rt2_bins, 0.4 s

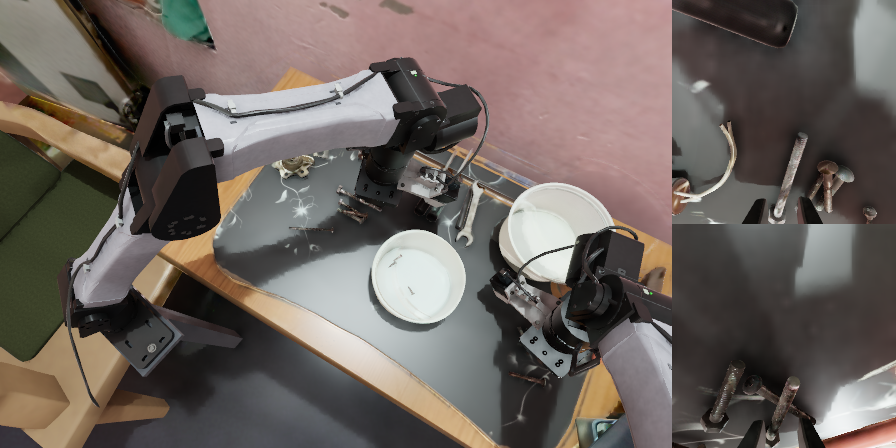R 400 -245 22, 11 -27 -96, 97 -16 16, 21. L 416 112 49, 1 8 -100, -91 -42 -4, 18. Camera 165 -11 619, 27 22 -94, 64 -77 0

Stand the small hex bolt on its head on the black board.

0 128 128 125 127 130 128 196 126 129 117 130 134 128 201
